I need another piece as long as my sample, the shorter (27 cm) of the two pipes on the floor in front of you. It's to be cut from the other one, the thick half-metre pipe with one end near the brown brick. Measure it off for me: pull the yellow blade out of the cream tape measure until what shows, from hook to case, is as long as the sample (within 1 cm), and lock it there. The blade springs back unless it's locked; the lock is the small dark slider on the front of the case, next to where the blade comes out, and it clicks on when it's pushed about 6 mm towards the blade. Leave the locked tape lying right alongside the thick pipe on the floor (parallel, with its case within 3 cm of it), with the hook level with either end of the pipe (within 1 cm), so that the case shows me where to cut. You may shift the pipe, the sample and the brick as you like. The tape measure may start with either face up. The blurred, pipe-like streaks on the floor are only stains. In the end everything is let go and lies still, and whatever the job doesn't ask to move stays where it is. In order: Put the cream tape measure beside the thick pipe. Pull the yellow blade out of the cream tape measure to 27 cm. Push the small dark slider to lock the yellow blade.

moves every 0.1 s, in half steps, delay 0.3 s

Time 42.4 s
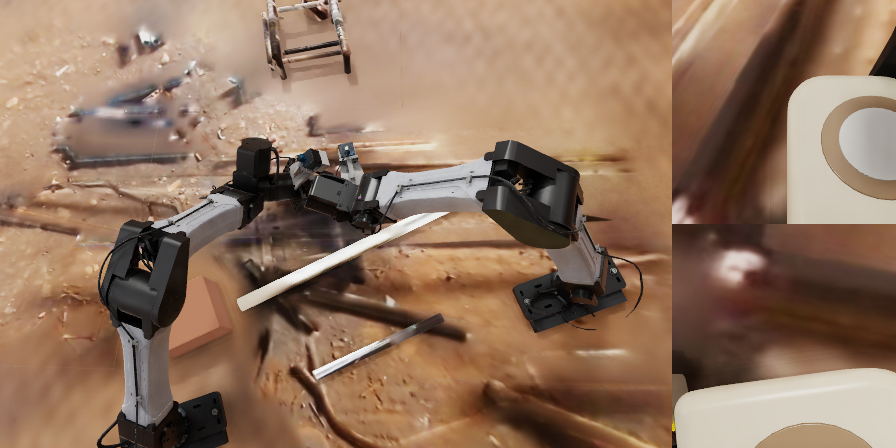C571 R490711338491584554598499519069 L479709344584547525529498404033

R499492504
R499492504
R499492504
R497492503
R497494503
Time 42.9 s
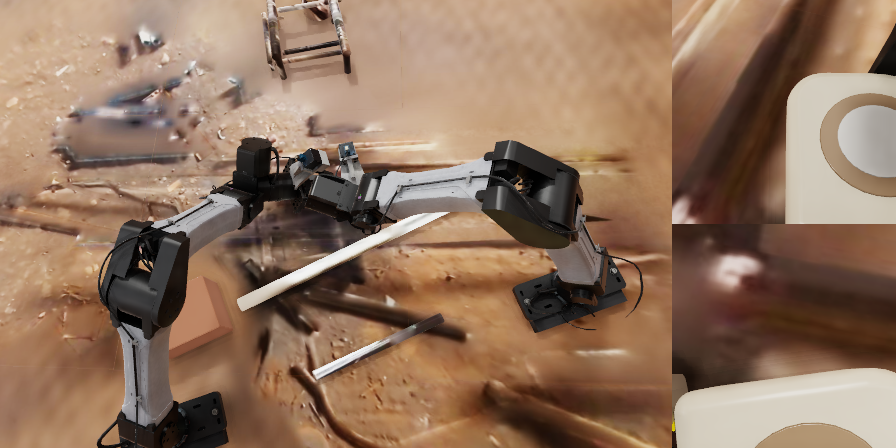C571 R491711339491583555598498519069 L479709344584548525530498405033

R497494503
R497494503
R497494503
R497494503
R497494503 L500508492494508500500
R497494503 L500516483492514500500
R497494503 L504516484492518500500
R496494501 L508516483493518501500
R496494501 L513510490496514501500
R493494501 L520504494497508500500
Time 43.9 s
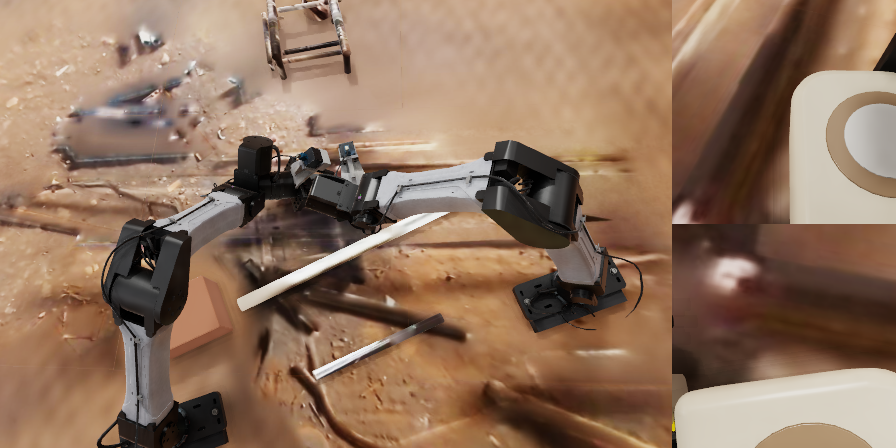C571 R491711339492583555598497519069 L480710345585548522527497404033

R492494500 L518502493499506499500
R489494497 L514502494
R489494497 L513500490
R489494497 L513500490
R489494497 L513498490499504499475
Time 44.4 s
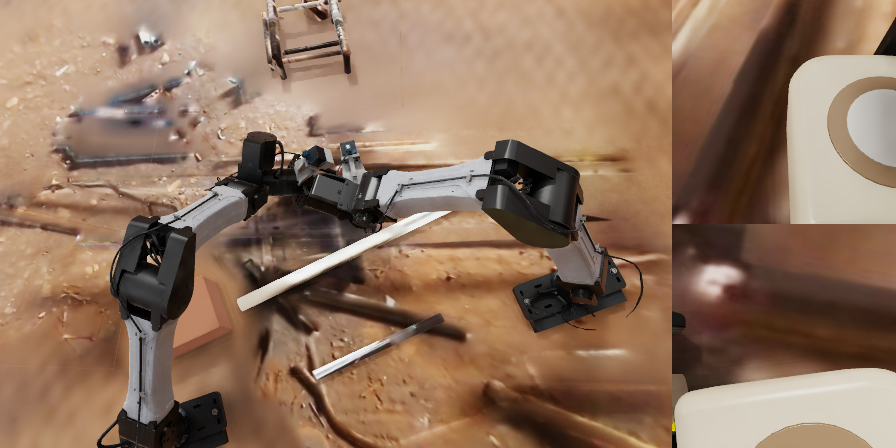C571 R492711340493583556598496518069 L481711346585549520524497403033

R489494497 L513498490499504499475
R487496496 L510498493499504499488
R487496493497498506490 L507500493499502499493
R487496493497498506490 L507500493497502500493
R487496493497498506490 L507500493497502500493
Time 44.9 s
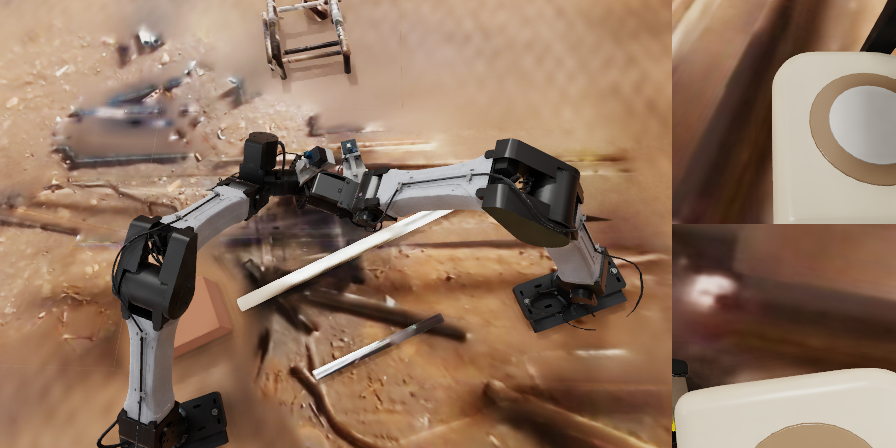C571 R492710341494582556598496517069 L482711346585548519523497403015

R487496493497498506490 L498496484499504499490
R487496493497498506490 L493494476499508499490
R487496493497498506490 L473484470500508497490
R487496493 L456472465503508494490
R489494497 L433472451501510496490
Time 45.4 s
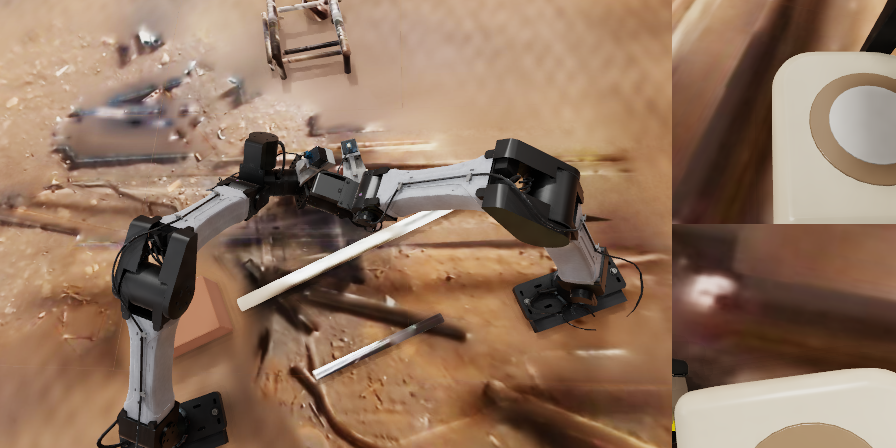C571 R492710341494582556598496517069 L482711346585548519523497403015

R493494504 L413472445501512496490
R499494507 L392474439499512496490
R504494507 L381478430496512496490
R507496507 L376482420493510496490
R509498506 L376484415489510494490
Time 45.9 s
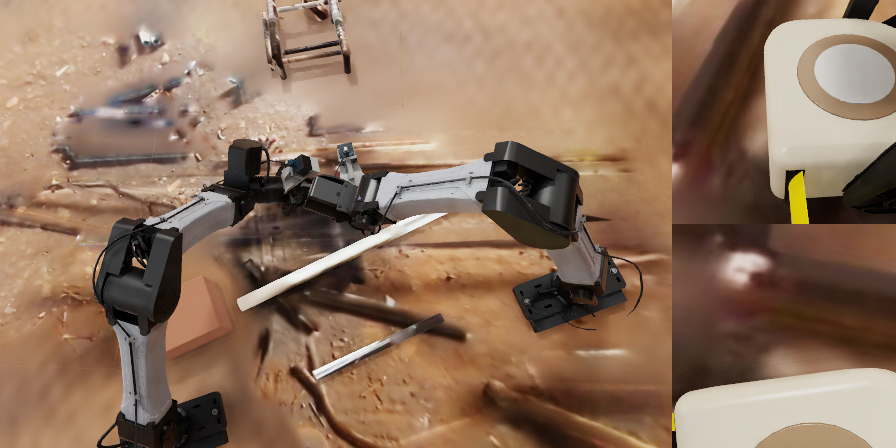C571 R490710338490583555598499520069 L470711340586548518522497402015

R510498507 L379484412489508494490
R510496507 L382484412490508493490
R511496508 L383478419493508493490
R511496508504504496490 L382474429497506494490
R511496508504504496490 L391482429491506494490
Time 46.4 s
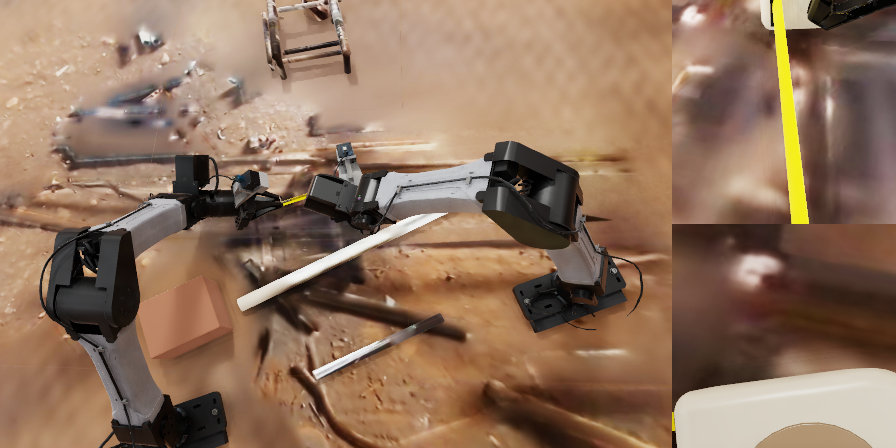C571 R489710338489583554598500520069 L445710332586548517521497402015

R514498508504504496490 L398492427486504494490
R517500508503504494490 L416494443490502496490
R521502507503504491490 L432500455494502497490
R523502505501504490490 L456502471496500499490
R524502507503504491490 L467502485500500500490
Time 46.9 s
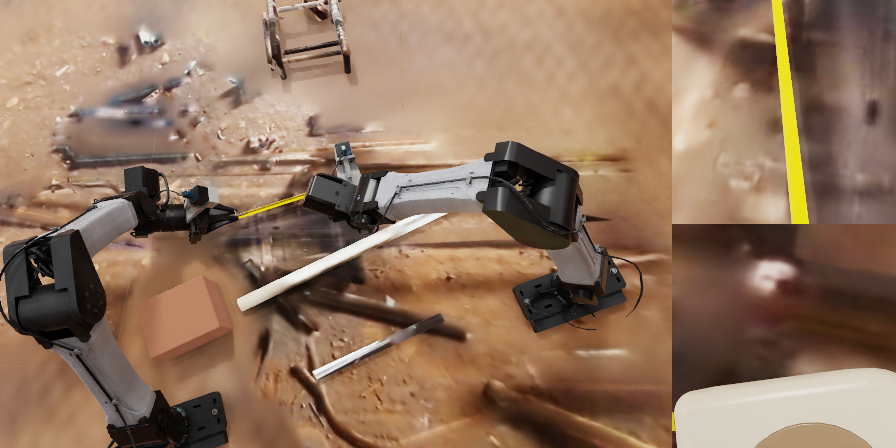C571 R487710338487583555598502520069 L422709325586547518521498402015

R524504507501504490490 L480502489
R525504505501504490490 L486502489
R525504505501504490490 L486502489
R525504505501504490490 L486502489
R525504505501504490490 L487500487
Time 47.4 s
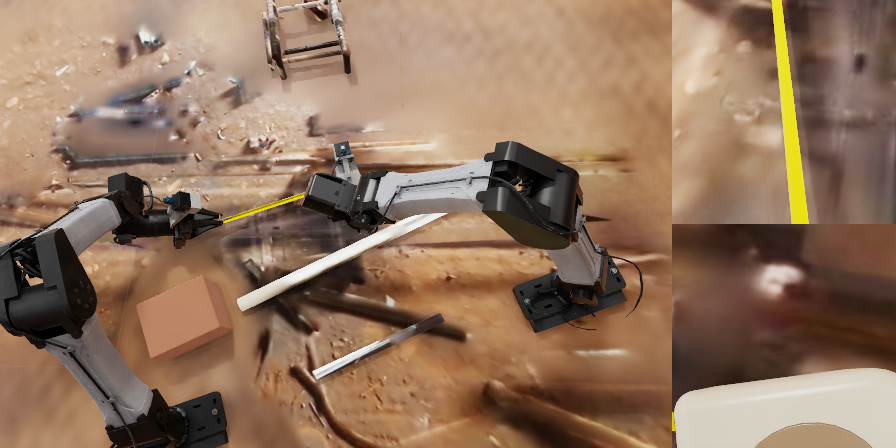C571 R487710338486583555598503521069 L417709324586547518521499402015

R525504505501504490490 L487500487
R525504505501504490490 L487500487
R525504505501504490490 L487500487
R525504505501504490490 L487500487
R524504504501504490490 L487500487
R521504504501504493490 L489500489
R518504504500502494490 L494500492
R514504503 L497500492
R514504503 L499500493
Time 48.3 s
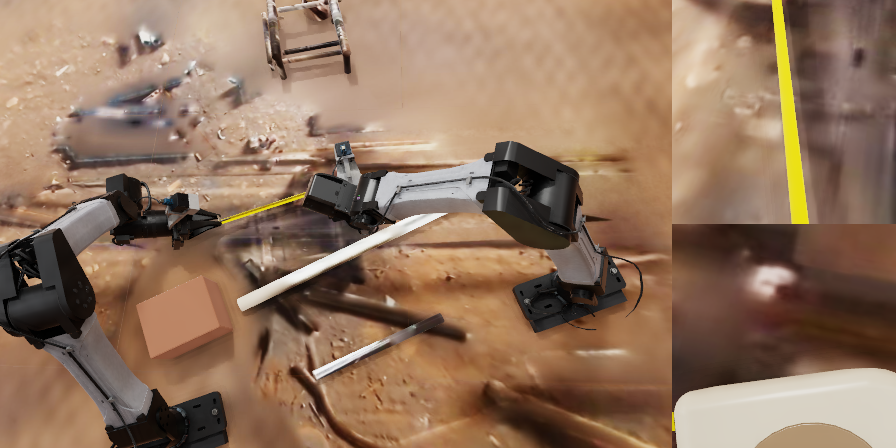C571 R488710339488582555598501520069 L416709324586547519521500402015

R514504503 L499500493
R514504503 L499500493
R514504503 L499500493
R514504503 L499500493
R514504503 L499500493
R511502503 L499500493
R511502503 L499500493
R509500503 L500500494
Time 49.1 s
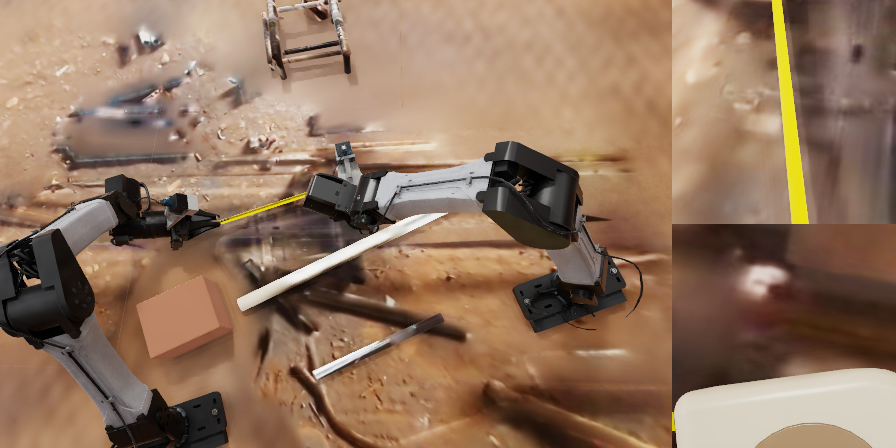C571 R488710339488582555598500520069 L416709323586547519521500402015

R507500501 L501500496
R507500501 L501500496
R506500503 L501500496
R506500503 L503498497
R504498501 L503498497
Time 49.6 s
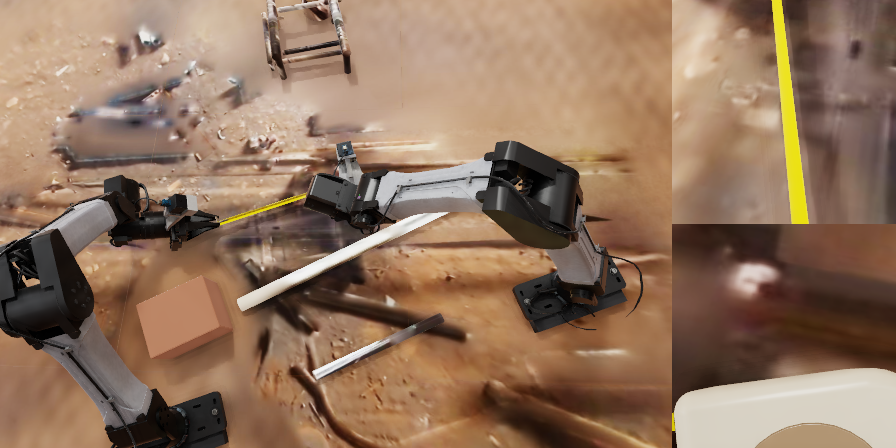C571 R489710339489583555598500520069 L415709323586548519522499402015

R504498501 L503498497
R504498501 L503498497
R504498501 L503498497
R504498501 L503498497
R504498501 L503498497
R504498501 L503498497
R503498503 L503498497
L503498497
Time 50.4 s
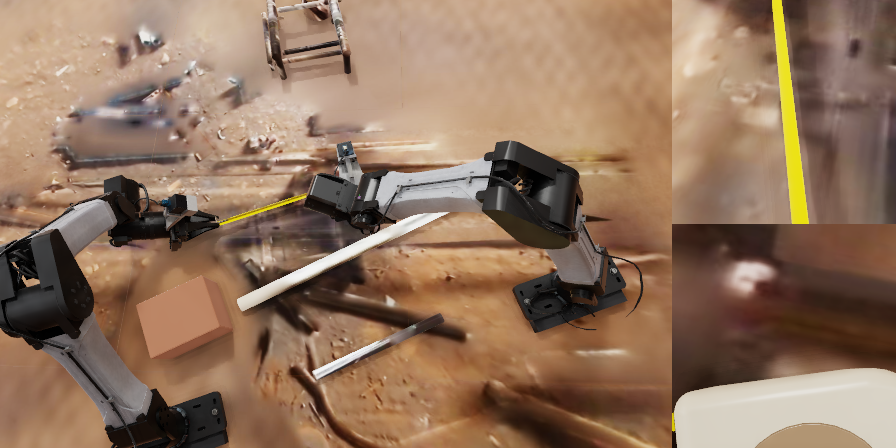C571 R490710339490583555598499520069 L415710323586548518522499402015

L503498497
hold
hold
R500496503
R499496501
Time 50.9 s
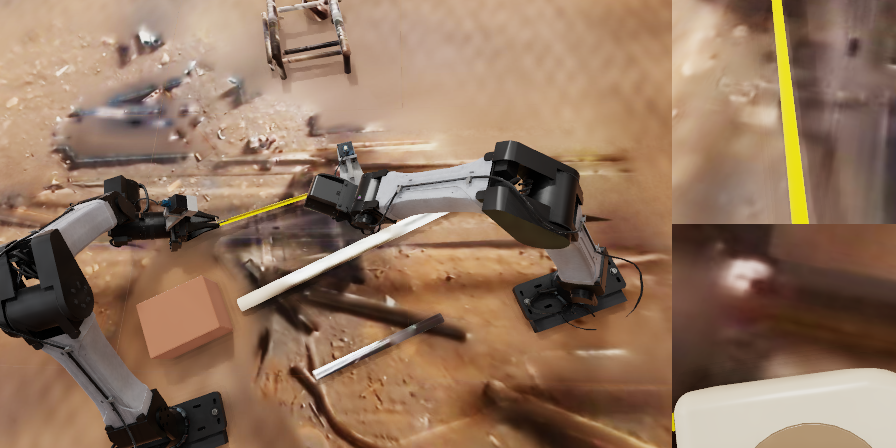C571 R490710339490583555598499520069 L415710323586548518522499402015

R497496503
R497496503
R497496503
R501502499500500500514 L503496503497498500490
R504510496497500497511 L503496503
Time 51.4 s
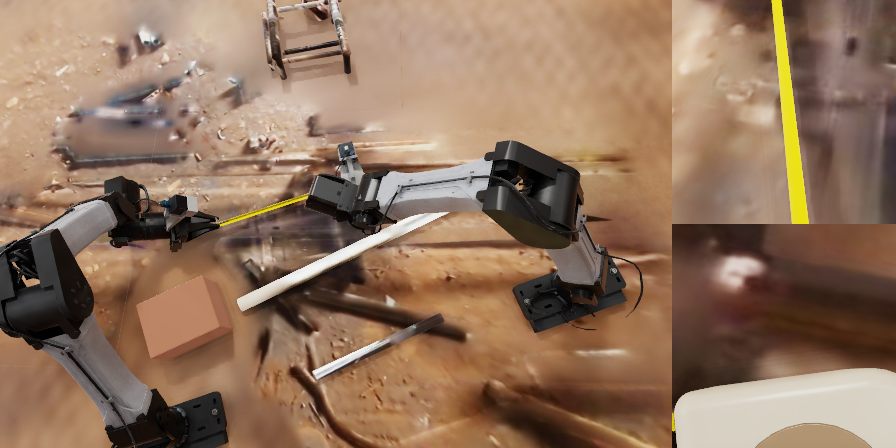C571 R490711339491583555598498520069 L415710323586548518522498402015

R510520490496500496508 L503496503
R511528483493498493500 L504494504
R507530484493498496500 L504494504
R501530484493496496500 L504494504
R486514489494484503500 L504494504
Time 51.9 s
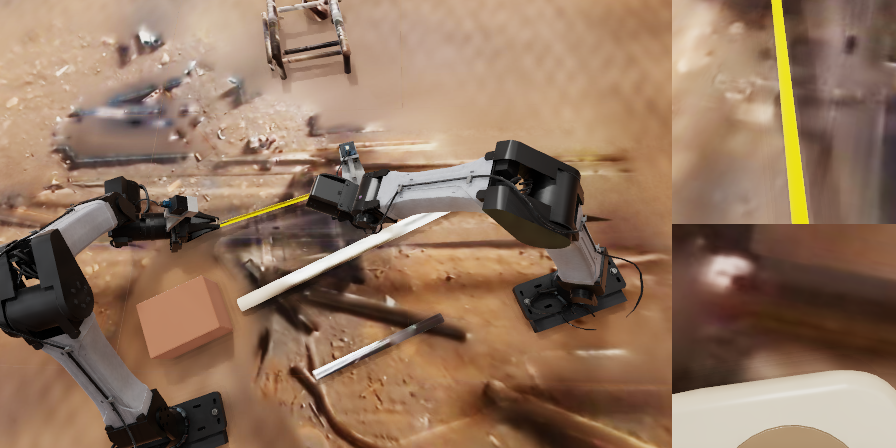C571 R491711339492583555598497519080 L415710322586548518522498402015

R469498495496474510500 L504494504
R462494496496456513500 L504494504
R452490498494444514500 L501494504
R449490498496434513500 L499494504
R446490495497428511500 L499494504
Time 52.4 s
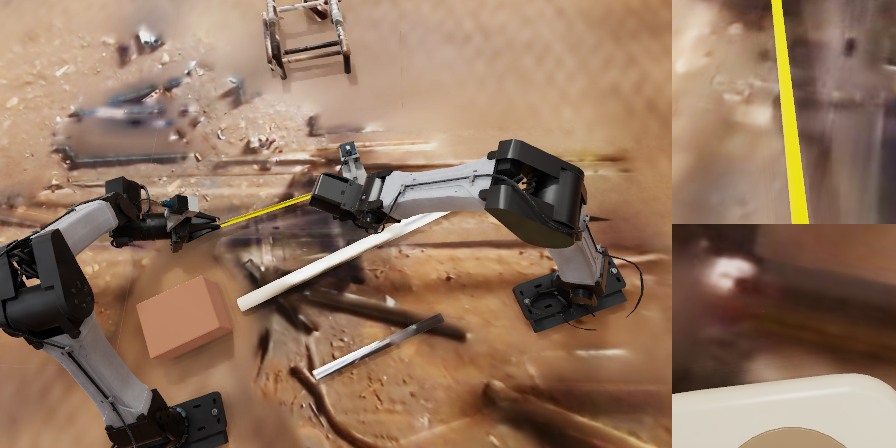C571 R491711340488583554597498525080 L416710322586548518522496403015

R450492496499430510500 L499494504
R456494496500434508500 L499494504
R462496499501448507500 L496494504
R469496500501460504500 L497496503
R472498497501474504500 L497496503
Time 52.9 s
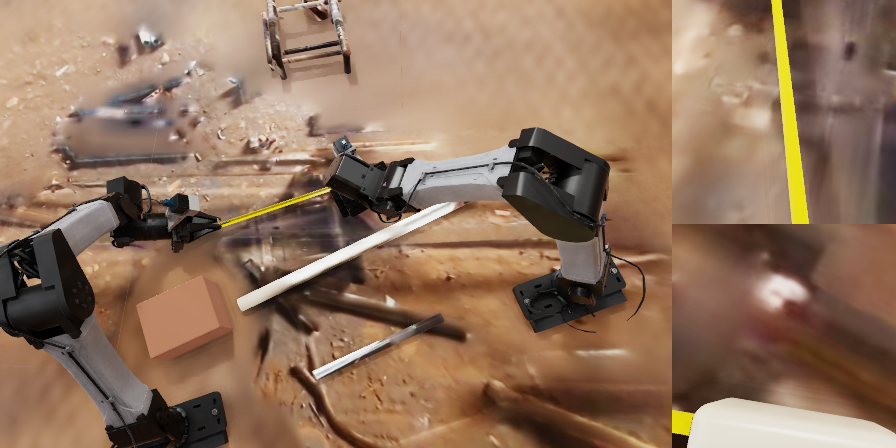C571 R490710343471584546584499554080 L416710322586548518523495403015

R476500496501484504500 L497496503
R477500495500488506500 L497496500
R476500493500490506500 L497496500
R477500492500490506500 L497496500
R477500492499490507500 L497496500
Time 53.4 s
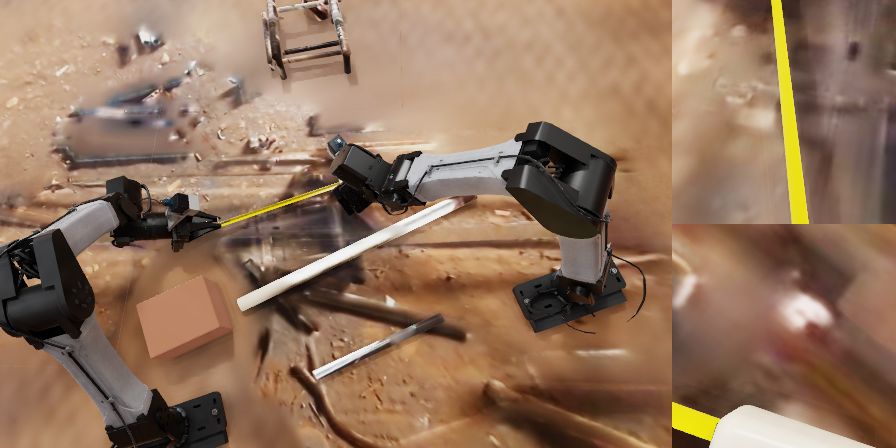C571 R490710344467584544578497563080 L416710323586548518523496403015

R479500493497490506500 L497496500
R476500493499490507500 L497496500
R477500492499490507500 L497496500
R477500492499490507500
R477500492497492506500
R477500492499492507500
R476500493499492507500
R476500493499492507500
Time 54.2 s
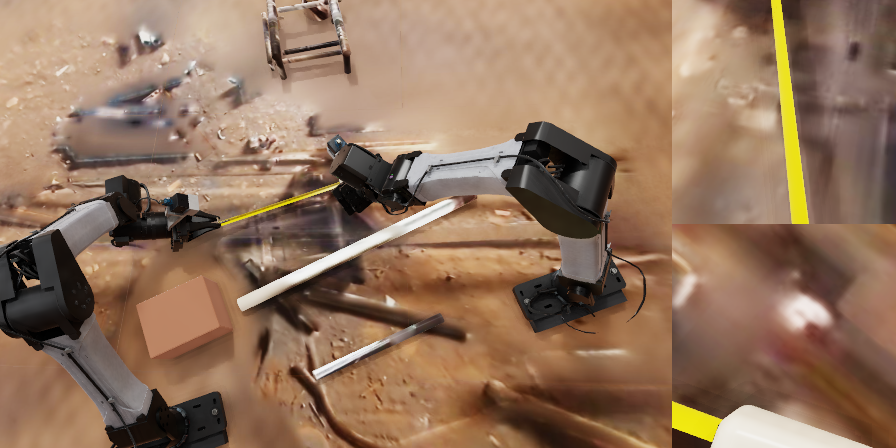C571 R490710344467584544577497564080 L416710323586548518523497403015

R476500493499492507500
R476500493499492507500
R476500493499492507500
R476498493499492507500
R477500495499492507500
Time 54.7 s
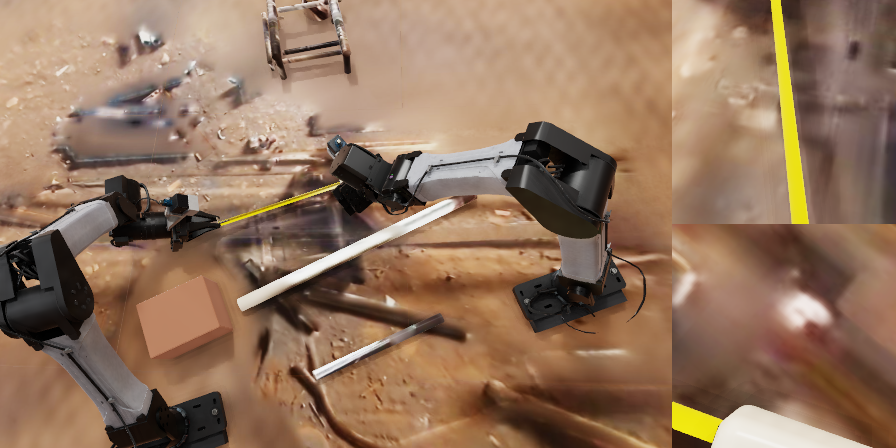C571 R490710344467584544577497564080 L416710323586548518522498403015

R480500494499494507500
R482500496500496506500
R483500497500498506500
R484500496
R484500496
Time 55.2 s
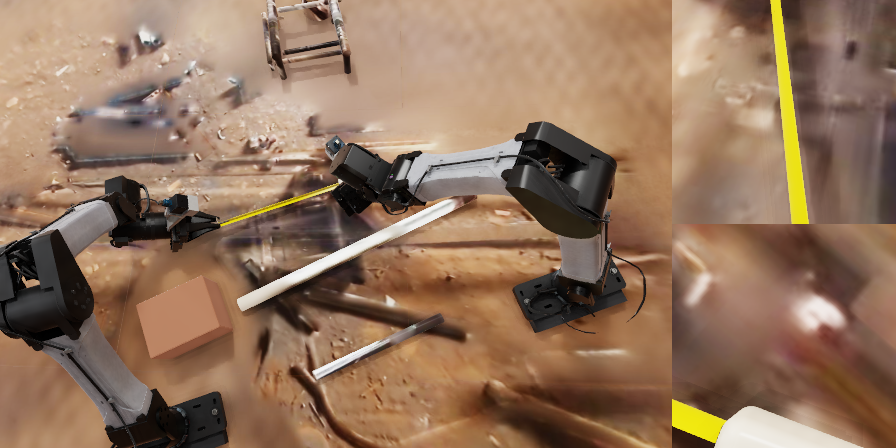C571 R489710344466584543576498565080 L416709322586548518522497403015

R484500496
R484500496
R484500496
R486500497
R487502499
R492502500
R493504499
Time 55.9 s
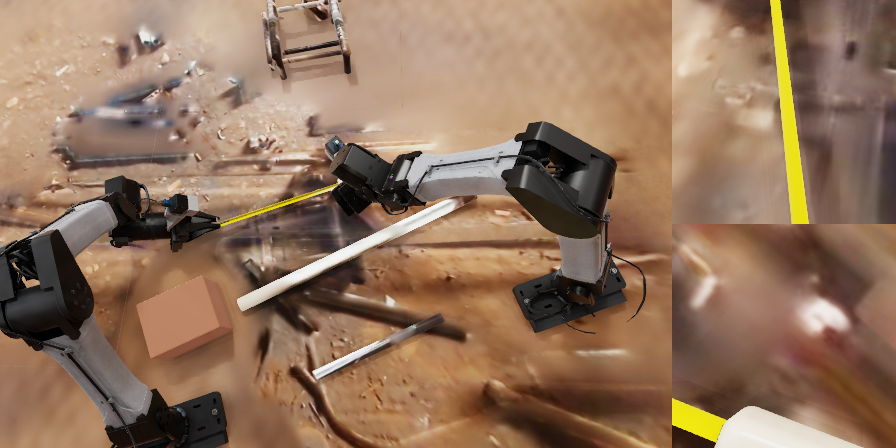C571 R488710344464583543575498566080 L416709322586548518522497403015

R493504499
R494504500
R496504499
R496504499
R496504499
R496504499
R496506499
R496506499
R496506499
R496506499
R497506497
R497506497
